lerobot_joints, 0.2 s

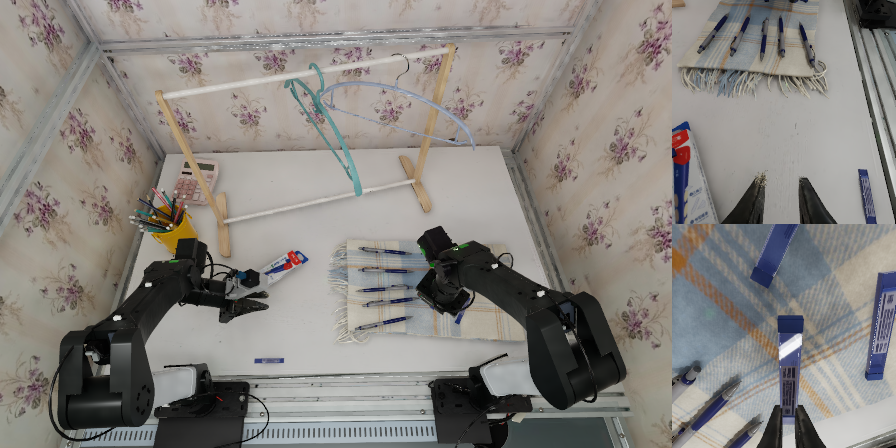R joints 21 80 43 -51 0 62, 198 -227 50, 3 2 -100, -65 -76 -3, 10. L joints 2 74 36 -49 55 85, 191 173 111, 6 -81 -58, -100 -9 1, 24. Camera -129 -7 923, 54 1 -84, -1 -100 -2
{"right_j1.pos": 20.7, "right_j2.pos": 80.2, "right_j3.pos": 42.8, "right_j4.pos": -51.0, "right_j5.pos": -0.5, "right_j6.pos": 61.9, "right_grip.pos": 11, "left_j1.pos": 1.8, "left_j2.pos": 74.3, "left_j3.pos": 36.1, "left_j4.pos": -49.1, "left_j5.pos": 54.6, "left_j6.pos": 85.3, "left_grip.pos": 26}

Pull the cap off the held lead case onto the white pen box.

{"right_j1.pos": 36.2, "right_j2.pos": 77.8, "right_j3.pos": 45.8, "right_j4.pos": -52.5, "right_j5.pos": 6.3, "right_j6.pos": 52.8, "right_grip.pos": 0, "left_j1.pos": 1.8, "left_j2.pos": 74.3, "left_j3.pos": 36.1, "left_j4.pos": -49.1, "left_j5.pos": 54.6, "left_j6.pos": 85.3, "left_grip.pos": 28}
